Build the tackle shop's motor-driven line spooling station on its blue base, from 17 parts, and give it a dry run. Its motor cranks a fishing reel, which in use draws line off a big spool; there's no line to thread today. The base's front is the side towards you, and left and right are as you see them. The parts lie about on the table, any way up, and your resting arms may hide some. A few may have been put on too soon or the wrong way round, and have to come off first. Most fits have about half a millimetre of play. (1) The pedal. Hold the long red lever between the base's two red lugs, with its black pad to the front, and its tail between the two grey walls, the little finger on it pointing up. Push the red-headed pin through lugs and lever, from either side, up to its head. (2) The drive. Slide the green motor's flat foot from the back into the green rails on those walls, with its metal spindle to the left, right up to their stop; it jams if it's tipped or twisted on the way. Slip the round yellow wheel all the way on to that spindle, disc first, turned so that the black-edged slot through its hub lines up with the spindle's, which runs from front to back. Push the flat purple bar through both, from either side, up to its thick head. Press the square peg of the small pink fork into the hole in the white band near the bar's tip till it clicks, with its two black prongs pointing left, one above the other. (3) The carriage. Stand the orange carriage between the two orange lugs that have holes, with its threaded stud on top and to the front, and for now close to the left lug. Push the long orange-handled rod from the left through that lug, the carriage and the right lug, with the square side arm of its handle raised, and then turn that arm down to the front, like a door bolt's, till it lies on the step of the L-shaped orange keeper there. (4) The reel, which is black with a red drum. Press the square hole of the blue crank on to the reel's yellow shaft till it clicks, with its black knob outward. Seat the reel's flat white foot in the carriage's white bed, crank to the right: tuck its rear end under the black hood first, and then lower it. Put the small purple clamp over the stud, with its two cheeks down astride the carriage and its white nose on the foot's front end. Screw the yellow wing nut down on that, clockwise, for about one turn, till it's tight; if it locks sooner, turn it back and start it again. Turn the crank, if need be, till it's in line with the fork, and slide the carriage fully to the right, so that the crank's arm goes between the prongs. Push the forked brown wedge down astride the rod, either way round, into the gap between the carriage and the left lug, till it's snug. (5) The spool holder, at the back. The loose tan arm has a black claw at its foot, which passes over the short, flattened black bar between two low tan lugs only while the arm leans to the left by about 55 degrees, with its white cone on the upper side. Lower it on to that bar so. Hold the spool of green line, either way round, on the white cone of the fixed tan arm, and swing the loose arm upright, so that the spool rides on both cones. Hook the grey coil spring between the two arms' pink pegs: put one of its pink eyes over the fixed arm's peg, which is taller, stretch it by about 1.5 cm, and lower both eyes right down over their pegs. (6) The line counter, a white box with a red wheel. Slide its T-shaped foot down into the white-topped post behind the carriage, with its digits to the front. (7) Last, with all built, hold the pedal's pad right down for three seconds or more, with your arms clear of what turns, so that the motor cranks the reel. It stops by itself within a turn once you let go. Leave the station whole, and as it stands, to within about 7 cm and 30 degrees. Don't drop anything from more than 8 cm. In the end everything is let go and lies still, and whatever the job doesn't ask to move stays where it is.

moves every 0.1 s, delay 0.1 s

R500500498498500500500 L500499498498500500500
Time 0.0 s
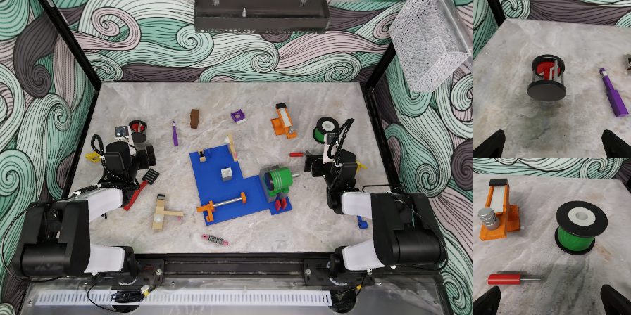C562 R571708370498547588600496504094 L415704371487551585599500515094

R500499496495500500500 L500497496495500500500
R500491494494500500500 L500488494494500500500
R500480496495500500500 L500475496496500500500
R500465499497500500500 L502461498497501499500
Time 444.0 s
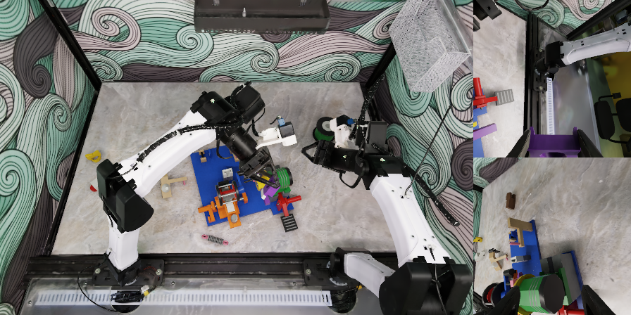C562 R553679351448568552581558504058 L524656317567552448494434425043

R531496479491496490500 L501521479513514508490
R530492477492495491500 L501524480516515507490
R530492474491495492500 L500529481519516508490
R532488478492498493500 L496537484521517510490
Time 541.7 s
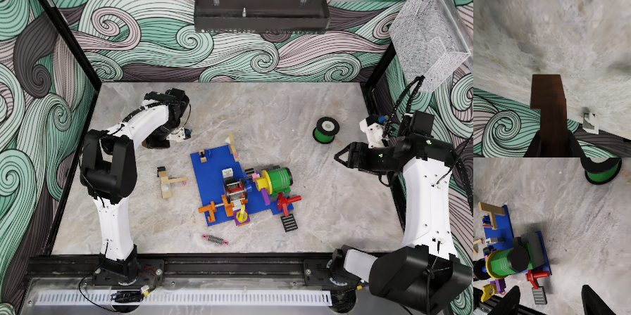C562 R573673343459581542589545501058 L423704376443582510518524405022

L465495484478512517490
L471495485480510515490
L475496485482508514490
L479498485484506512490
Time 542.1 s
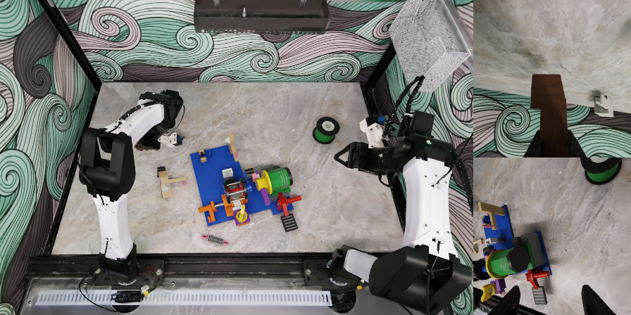C562 R573673343459581542589545501058 L415704375435576506505512401022

L481498485486505510490
L484502486488504508490
L486504487490503507490
L489508488491502507490
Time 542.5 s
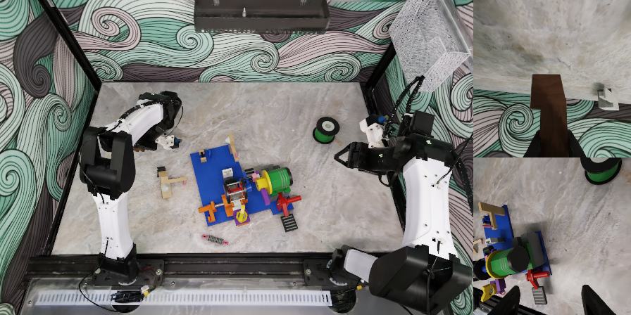C562 R573673343459581542589545501058 L413705375433574505502509400022

L489508487491501506490
L489509485491501506490
L489509483490501506490
L489510482490501507490
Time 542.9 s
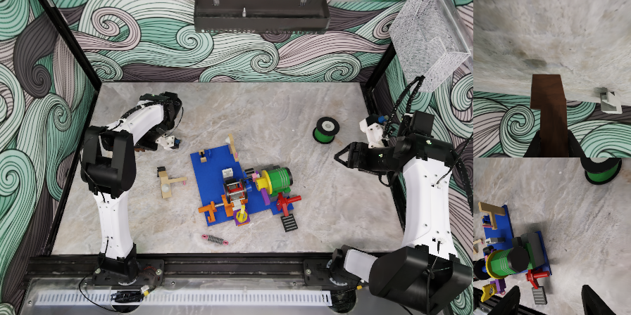C562 R573673343459581542589545501058 L413707376433574505502509400022

L489508482490501506490
L489506483490501506490
L490503484491501506490
L490502484491501506490
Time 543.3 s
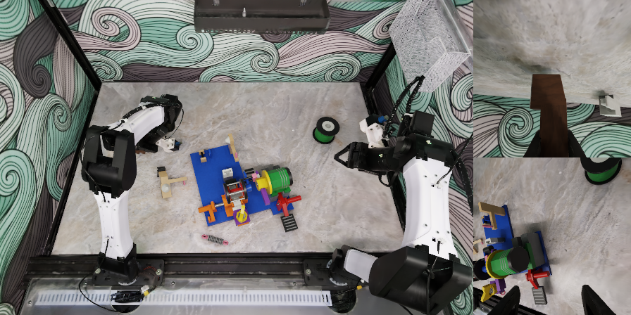C562 R573673343459581542589545501058 L413708375432574505502508400022

L490502484491501506490
L490502484491501506490
L491501485491501505490
L493499488493501504490
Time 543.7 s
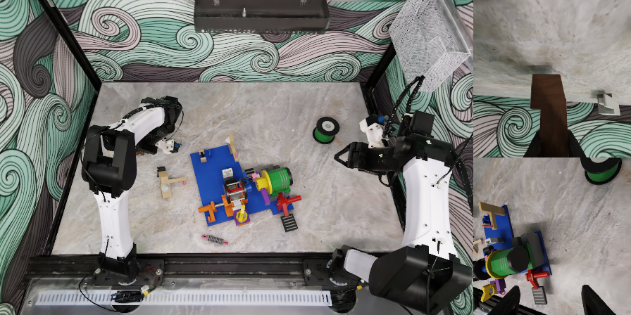C562 R573673343459581542589545501058 L412709373430572502501504400022

L495498493496501503490
L498498496
L499499498
hold
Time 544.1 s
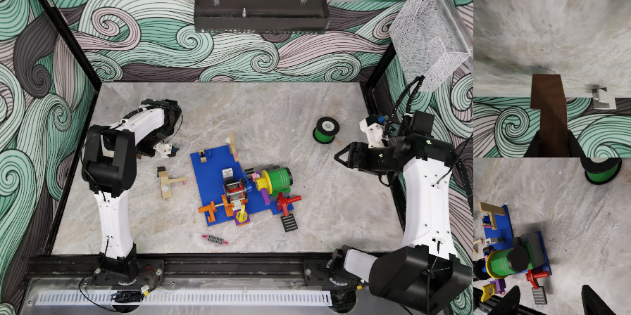C562 R573673343459581542589545501058 L410709371428570500500500400022

hold
L501498501
L501498502
L501498502
L501498502
L501498502
L501498502
L501498502
L501498502
L501498501
L501498501
L501498501
L501498501
L501499501
L501501502
L502504503
L502507503
L502507503
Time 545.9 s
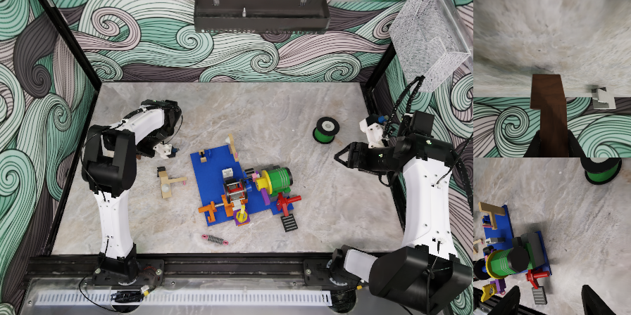C562 R573673343459581542589545501058 L410709371428570500500500400022

L502509502
L502510500
L501510499
L501510498
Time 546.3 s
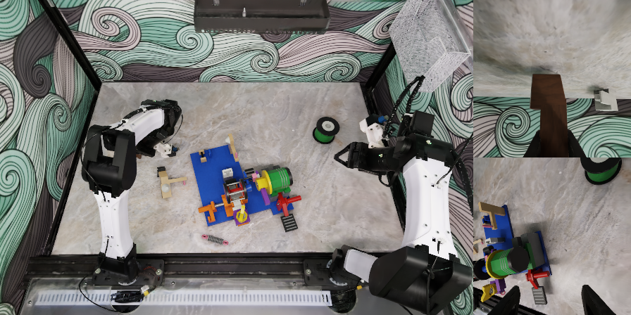C562 R573673343459581542589545501058 L410710372428570501500501400022

L501510497
L501509497
L501509497
L501508497
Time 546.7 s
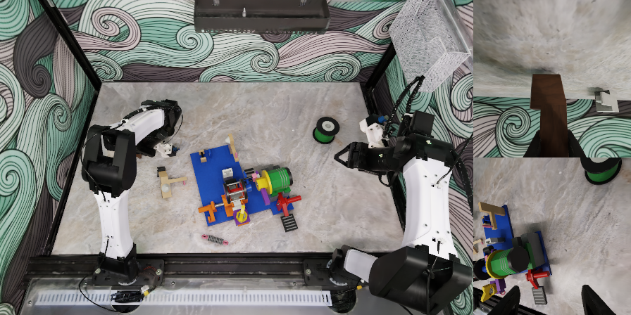C562 R573673343459581542589545501058 L410710372428570501500502400022

L501508498
L500507498
L500505499
L500503499
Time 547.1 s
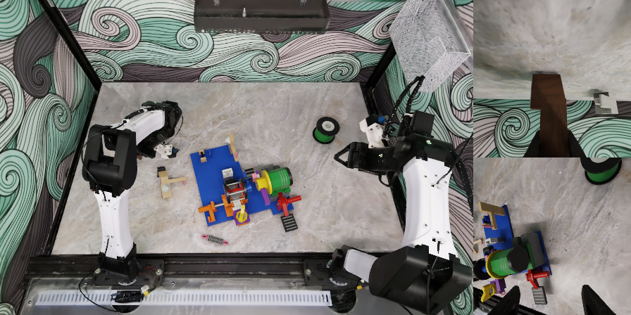C562 R573673343459581542589545501058 L410711371428570501500501400022

hold
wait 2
L500500500500500500516
L500500501500500500516
L500500501500500500514
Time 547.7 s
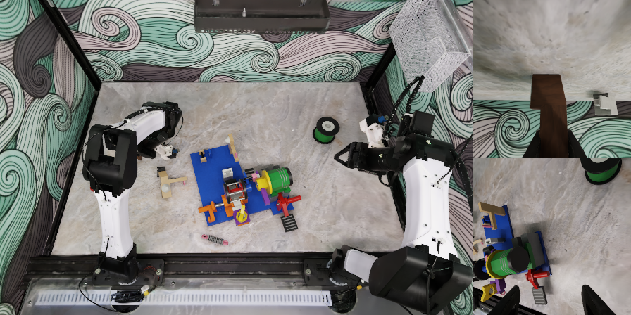C562 R573673343459581542589545501058 L410712371428570500500500400030

L501499501
L501498501
L500498501
L505492497500499500500
L511486494499498500500
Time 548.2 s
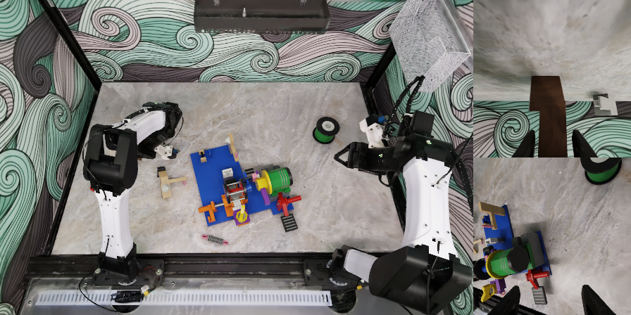C562 R573673343459581542589545501058 L410712371428570500500500400037

L518481496502496497500
L524479499506494495500
L517486498508492493506
L509493496508490492506
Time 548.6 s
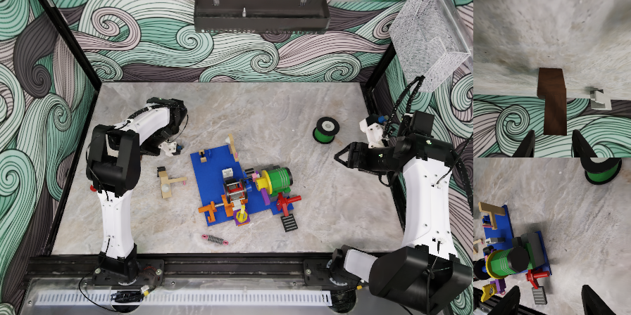C562 R573673343459581542589545501058 L415708372429571501503504400038

L502497494508490491500
L500496495509489491500
L497495496512487489507
L496494497516484487507
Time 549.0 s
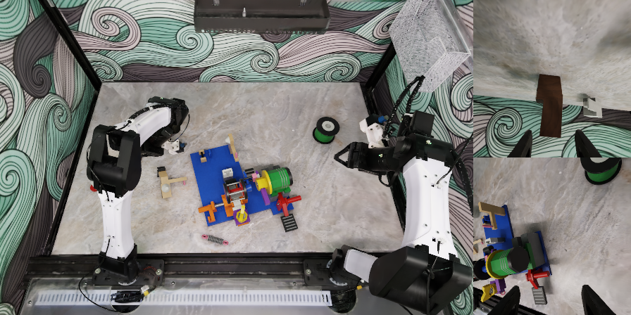C562 R573673343459581542589545501058 L417709371434575499513510401045

L496493497519483485509
L497493498520482484506
L499494500520482484505
L500494502520482484500
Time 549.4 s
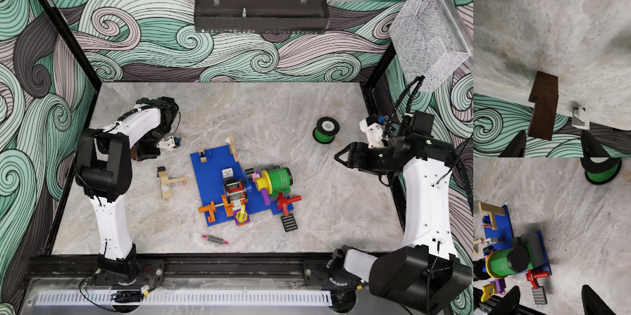C562 R573673343459581542589545501058 L414709368443582500531521407054

L501495503520482484500
L501494503520481484500
L501494504521481484500
L501494504520481483500
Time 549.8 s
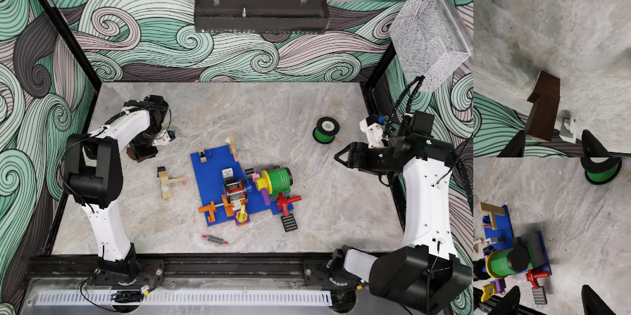C562 R573673343459581542589545501058 L413710368452588503547528416055

L501494504520482483500
L502494505520482483500
L503493505520482483500
L504492506520482482500
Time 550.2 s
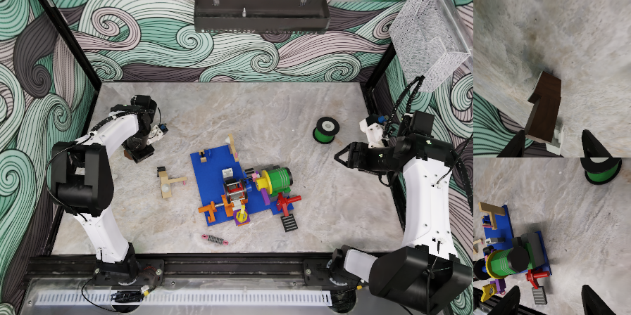C562 R573673343459581542589545501058 L412709366462592509565533431055

L504491507520482482500
L504490509520483482500
L504489510521483482500
L503487511521483482500
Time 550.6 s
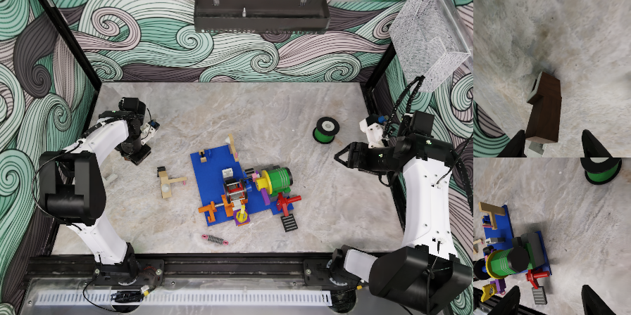C562 R573673343459581542589545501058 L412710365474595515582530451055

L503484512522483482500
L503482514523483482500
L504481514523484482500
L504480514523485481500
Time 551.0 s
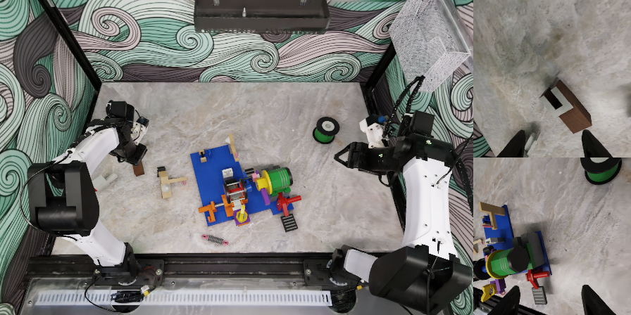C562 R573673343459581542589545501058 L411709364483596523592524468055

L503479514523485481500
L503477514523485481500
L503477513522487483500
L503477513521489484500
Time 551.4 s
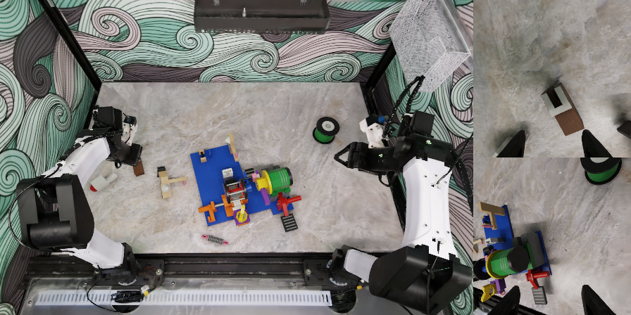C562 R573673343459581542589545501058 L410707363493593535599512489055

L502479511518491487500
L500480510516493490500
L501482510514496493500
L501483511512498495500
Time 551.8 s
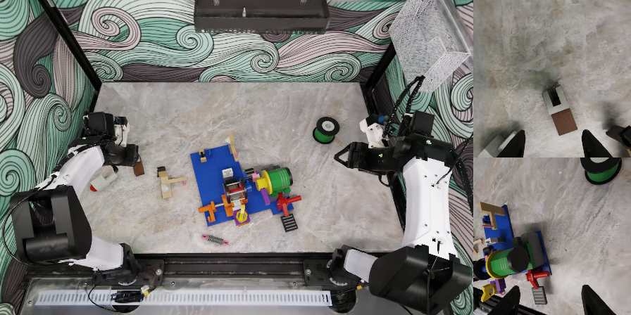C562 R573673343459581542589545501058 L410706362497591542600503499055

L502484512511500497500
L501484512511501498500
L501484512510501498500
L501484511510501498500
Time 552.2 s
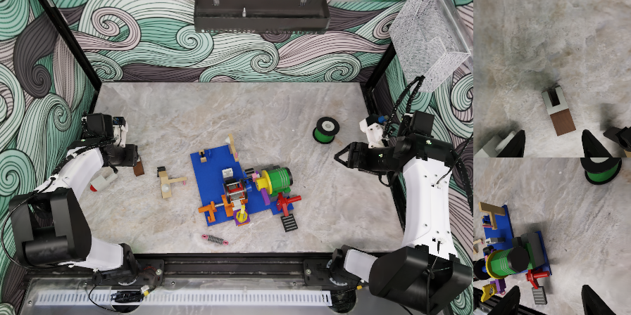C562 R573673343459581542589545501058 L410705362499590544600501500055

L501486511509501499500
L501491508506501499500
L500496504503501499500
hold
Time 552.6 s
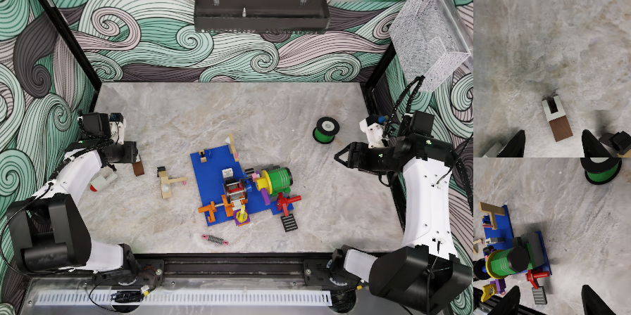C562 R573673343459581542589545501058 L410702365500586550600500500055

hold
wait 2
L501496493498500500500
L502491487496500499500
L502493487492497498500
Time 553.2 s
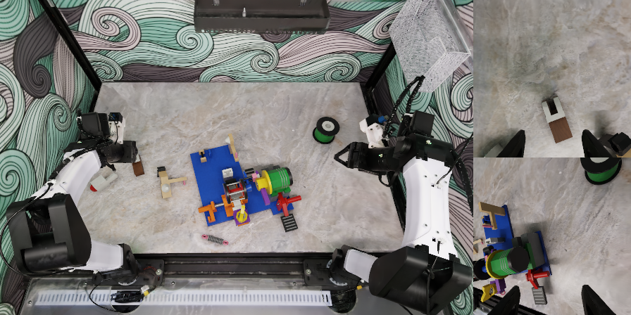C562 R573673343459581542589545501058 L410701365501586551600499500055

L502495490488493496500
L500500497484489495500
L499507501479487495500
L498515500476486496500
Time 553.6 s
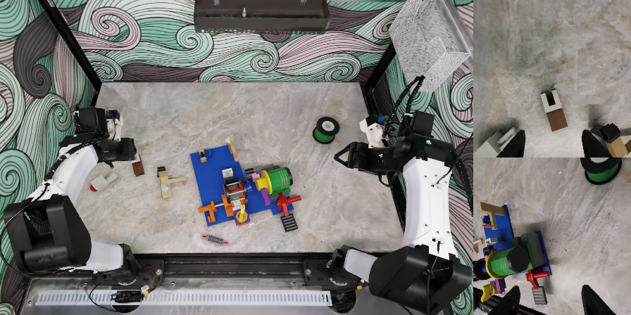C562 R573673343459581542589545501058 L410698364502590544600495506055

L498518497474485497500
L499518495474485498500
L500517495474485499500
L499517494476487500500
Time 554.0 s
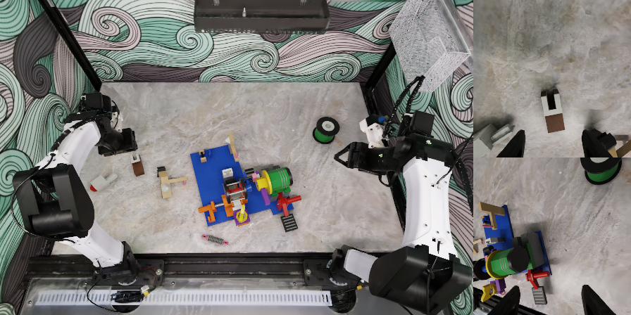C562 R573673343459581542589545501058 L410703368502597524597493522055

L500516492478489501500
L500513489482491502500
L500510490485494502500
L500509492487496503500
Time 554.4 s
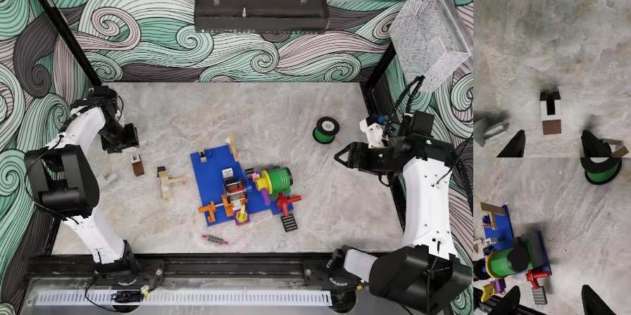C562 R573673343459581542589545501058 L410706369502599512595494530055

L499509496489497503500
L499509497490497503500
L500508495491498502500
L500506493492499502500
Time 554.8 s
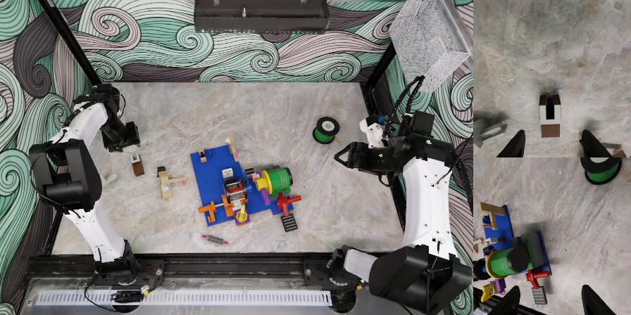C562 R573673343459581542589545501058 L410707371501600508594496533055

L500505491492499502500
L500505491492500502500
L500505492493500502500
L500505492493500503500
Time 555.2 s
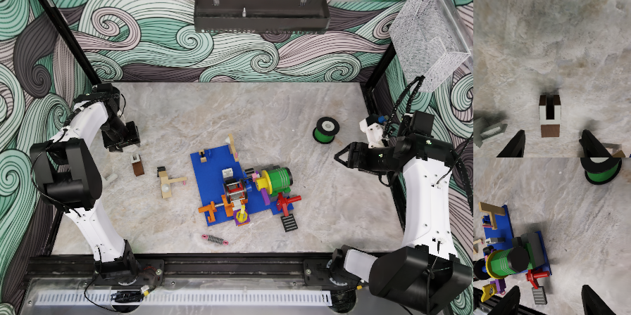C562 R573673343459581542589545501058 L410707371501600507594496534055

L500505493494500502500
L500503494496500502500
L499501496
L499499498
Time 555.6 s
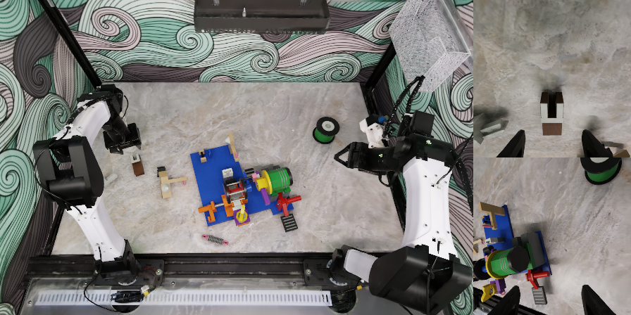C562 R573673343459581542589545501058 L410708369500600502594500534055

hold
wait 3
L501506503
L501512505502499500500
L501519505
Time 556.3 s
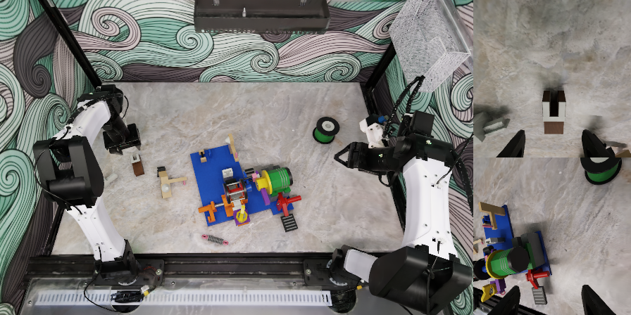C562 R573673343459581542589545501058 L410708369499600502594501534055

L500525503
L500523500
L500521500
L500518500
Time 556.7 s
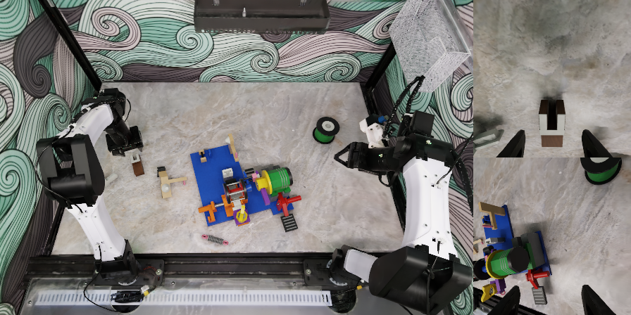C562 R573673343459581542589545501058 L410713370499600502594500534055

L500516500
L500517499499500500500
L500516498
L500516497
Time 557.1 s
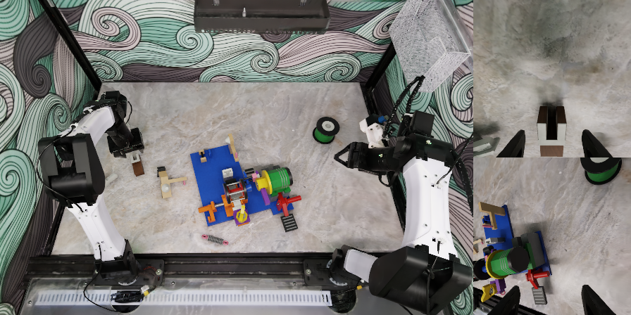C562 R573673343459581542589545501058 L410716370499600503594500534055

L500515496
L499514496498500500500
L499513496
L499512496
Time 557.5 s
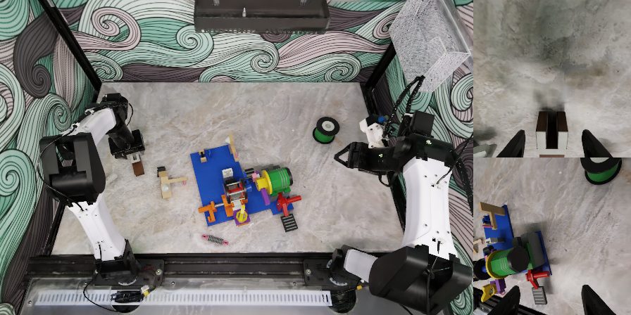C562 R573673343459581542589545501058 L410718370499600503594500534055

L499510496
L499509496
L500508496
L500508496
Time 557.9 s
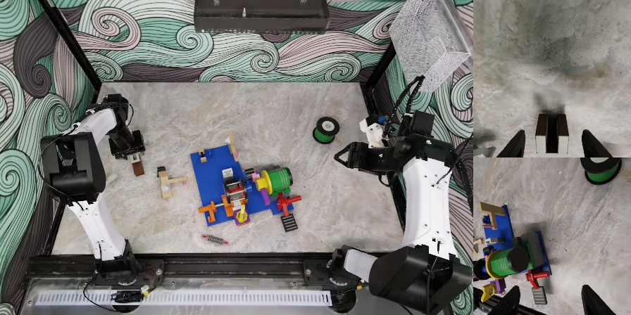C562 R573673343459581542589545501058 L410719370499600502594501534055

L499507496
L499504498
hold
hold
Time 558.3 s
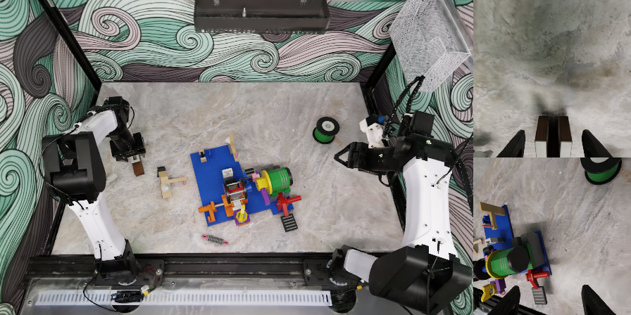C562 R573673343459581542589545501058 L410721369499600501594501534055

L500500500500500500460
L500500500500500499460
L500500499500500499463
L500500499500500499472
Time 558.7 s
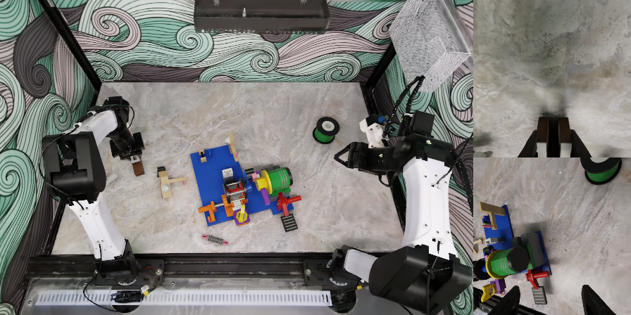C562 R573673343459581542589545501058 L410721369499600501594501534029

L501500500500500499472
L501500500500500499472
R500502516501506498500
R501503531502512496500
R502504539503515494500
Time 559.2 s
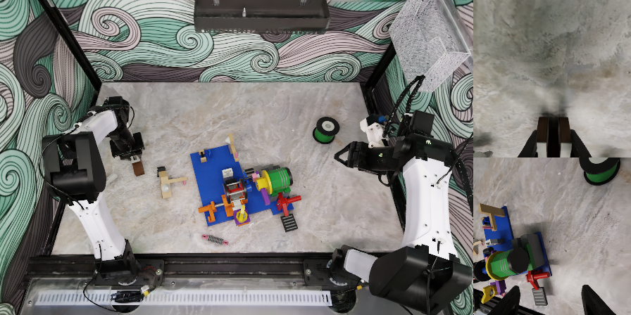C562 R572673346461581544590544498058 L410721369499600501594501534029

R499504545504517495500
R495503548506518496500
R491501550508518497500
R486499550509518499500 L500495497499500500490
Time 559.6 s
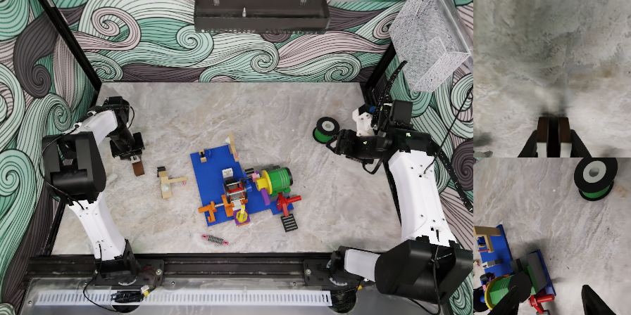C562 R569675355468582548591541490058 L410721369499600501594501534029

R483498548510518501500 L500490495498500500490
R480497547511518502500 L501484492496500500490
R488496537509515502500 L501484494
R485495534510515504500 L505477498500500496490
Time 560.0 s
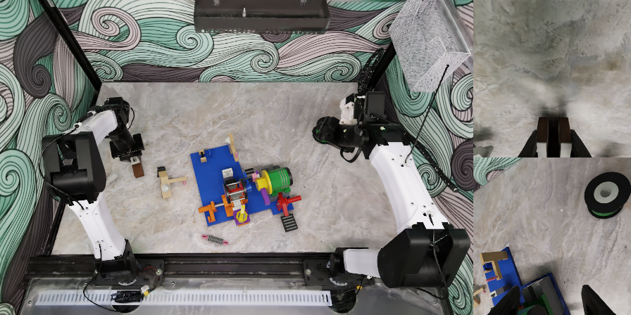C562 R561675367474579556589542482058 L410721367499600498594502534029

R480493534510515505500 L511472501502500493490
R471491536512514506500 L515467501503500490490
R479493530510511505500 L512469503504500492490
R483491527511512506500 L515468503505501490490
